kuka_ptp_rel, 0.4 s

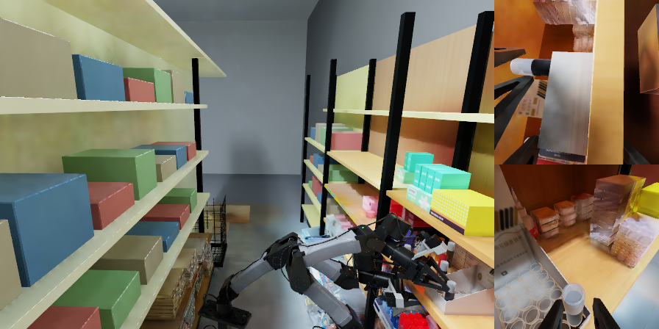R joints -67 44 62 -43 44 18, -17 -480 84, -38 -87 -31, -92 40 1, 31. L joints -79 137 110 38 27 84, 47 -452 9, -30 -94 15, -6 -14 -99, 70. Camera -841 -213 574, 91 37 -21, 38 -93 0

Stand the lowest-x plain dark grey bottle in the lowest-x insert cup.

R: PTP_REL {A1 5.47, A2 -0.01, A3 2.41, A4 -5.09, A5 4.77, A6 3.69}
R: GRIP(29.8)
L: GRIP(66.0)
